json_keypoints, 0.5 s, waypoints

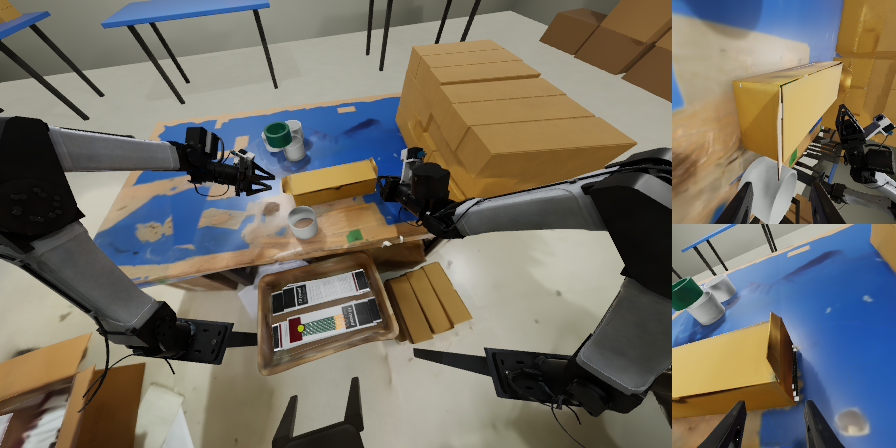R 464 -85 94, 84 42 -35, 29 -89 -36, 43. L 427 276 106, 28 -81 -52, 15 -49 86, 43. Camera 31 17 528, 52 8 -85, 8 -100 -4
{"right": {"points": [363.5, -134.9, 135.9, 455.2, -57.1, 105.4, 473.4, -113.0, 82.7]}, "left": {"points": [394.1, 373.7, 167.7, 431.8, 261.0, 132.5, 422.3, 292.0, 78.8]}}

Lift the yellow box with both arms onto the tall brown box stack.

{"right": {"points": [409.3, -118.5, 123.7, 500.0, -41.3, 89.3, 517.9, -97.4, 67.9]}, "left": {"points": [410.9, 343.1, 155.0, 449.5, 232.7, 114.2, 439.4, 265.2, 63.0]}}
